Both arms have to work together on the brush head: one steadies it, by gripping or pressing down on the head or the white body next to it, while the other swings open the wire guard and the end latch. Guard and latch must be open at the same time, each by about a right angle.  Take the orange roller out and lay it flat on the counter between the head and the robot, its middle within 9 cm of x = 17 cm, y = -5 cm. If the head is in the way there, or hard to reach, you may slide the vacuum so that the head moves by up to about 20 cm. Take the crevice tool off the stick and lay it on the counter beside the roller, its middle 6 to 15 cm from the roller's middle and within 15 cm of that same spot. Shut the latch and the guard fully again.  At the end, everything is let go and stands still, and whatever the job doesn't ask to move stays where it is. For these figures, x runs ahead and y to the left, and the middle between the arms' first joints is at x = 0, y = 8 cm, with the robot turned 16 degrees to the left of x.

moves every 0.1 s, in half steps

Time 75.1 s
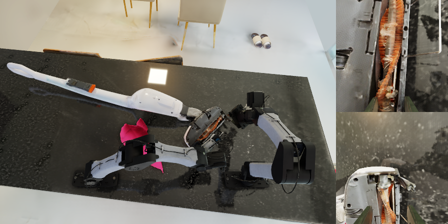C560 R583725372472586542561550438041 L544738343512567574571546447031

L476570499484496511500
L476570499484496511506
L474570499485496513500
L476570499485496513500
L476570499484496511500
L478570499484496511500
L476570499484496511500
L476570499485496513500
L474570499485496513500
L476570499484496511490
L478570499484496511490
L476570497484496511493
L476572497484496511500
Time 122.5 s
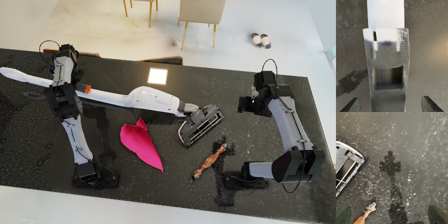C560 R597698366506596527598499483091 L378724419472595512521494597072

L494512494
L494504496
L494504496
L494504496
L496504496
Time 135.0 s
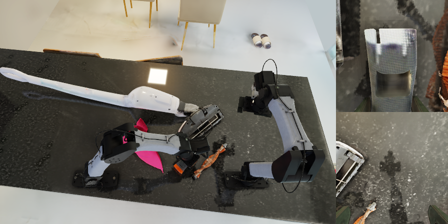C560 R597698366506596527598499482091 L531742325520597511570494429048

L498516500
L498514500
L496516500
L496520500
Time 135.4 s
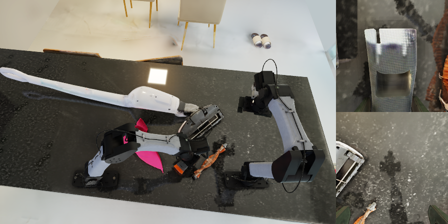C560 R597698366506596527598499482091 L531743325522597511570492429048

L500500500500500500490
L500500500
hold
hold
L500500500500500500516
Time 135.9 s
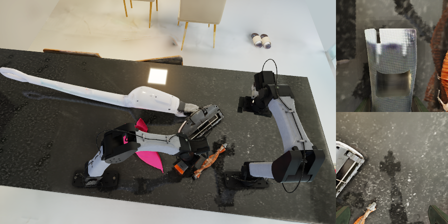C560 R597698366506596527598499482091 L531743325522597511570492429050

L500500500500500500516
L500500500500500500511
hold
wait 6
L500478500
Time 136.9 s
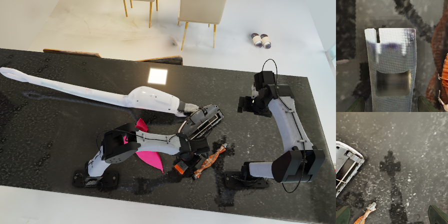C560 R597698366506596527598499482091 L531743325522597511570492429063

L500458500
L504438502
L518416505502500490500
L512400509503500488500
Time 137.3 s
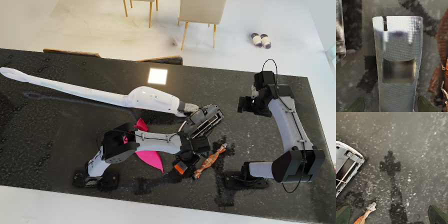C560 R597698366506596527598499482091 L528740324515598509570496429063

L503390516503498486500
L474380533507496484500
L448378551509494482500
L429394559509492486500
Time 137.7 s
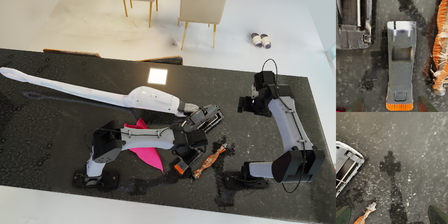C560 R597698366506596527598499482091 L526728326519598511570494429063

L419418560510492492500
L422438552510494496500
L422444548510496498500
L422440550510494498500
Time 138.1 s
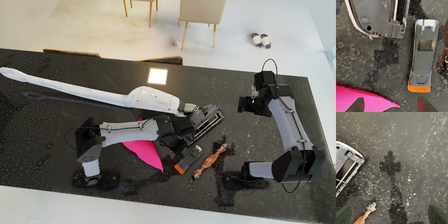C560 R597698366506596527598499482091 L513719333520597513573494432063

L422438550510494498500
L422440550512494495500
L420442550512496497500
L420444548512496497500
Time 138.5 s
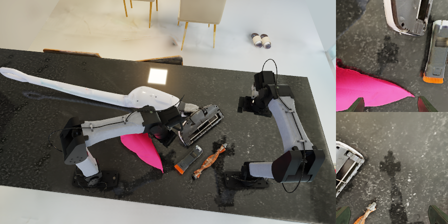C560 R597698366506596527598499482091 L502711339520597516576495435063

L420444548512496497500
L418444546510496498500
L418446544510496500500
L420446542510496498500
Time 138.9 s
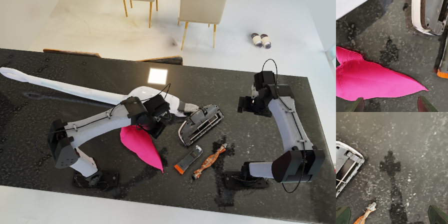C560 R597698366506596528598499482091 L489703347519596520579497438063

L424446542510498498500
L430446537510498496500
L451454526510500496500
L461452524510502494500
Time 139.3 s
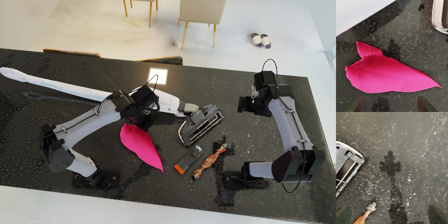C560 R597698366506596528598499482091 L478699352516596522580500441063

L463452522510502494500
L463450524510500492500
L471450519510500492500
L477454515510500492500
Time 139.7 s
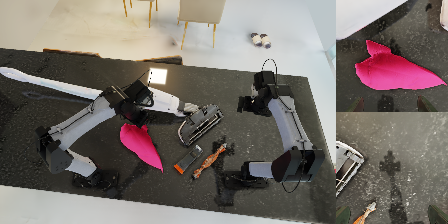C560 R597698366506596528598499482091 L473697355516596524581501441063

L481458513508500492500
L480460511508500492500
L483458513508500490500
L482458511508500490500
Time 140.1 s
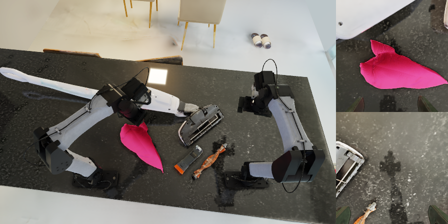C560 R597698366506596528598499482091 L471695357515596524581501442063

L482460511510500492500
L488462507510500492500
L490466504508500492500
L492468504508500492500
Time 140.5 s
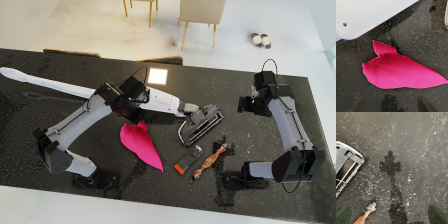C560 R597698366506596528598499482091 L470694357516596524581502441063

L492468504508500492500
L494468502508500492500
L494468502508498492500
L496472502506498492500
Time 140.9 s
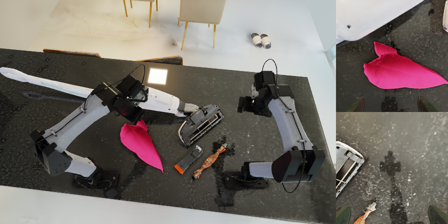C560 R597698366506596528598499482091 L469691357518595527581501441063

L498484502
hold
hold
hold
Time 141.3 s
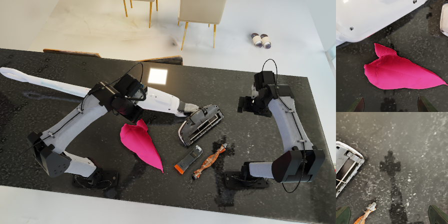C560 R597698366506596528598499482091 L469690358520594527581500442063

hold
hold
hold
hold
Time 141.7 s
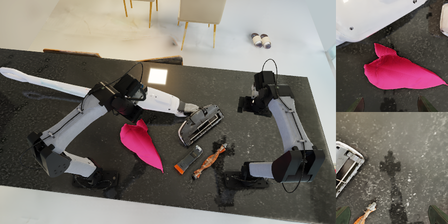C560 R597698366506596528598499482091 L469690358520594527581500442063

hold
hold
hold
hold
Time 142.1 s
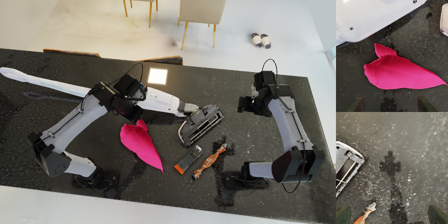C560 R597698366506596528598499482091 L469690358520594527581500442063

hold
hold
hold
hold
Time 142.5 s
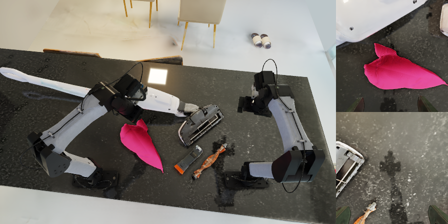C560 R597698366506596528598499482091 L469690358520594527581500442063

done
